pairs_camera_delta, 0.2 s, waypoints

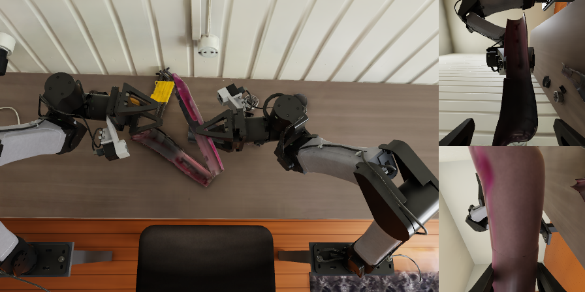R -36 -27 727, -99 8 -7, -4 35 94, 41. L -142 -70 727, 99 12 2, -6 32 94, 87. Camera 865, 6 -30 -95

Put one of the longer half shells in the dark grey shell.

R: position x=-1 y=-4 z=-2 rotation rx=+0.6 ry=+0.0 rz=+0.5 grip=-41 | L: grip=+1
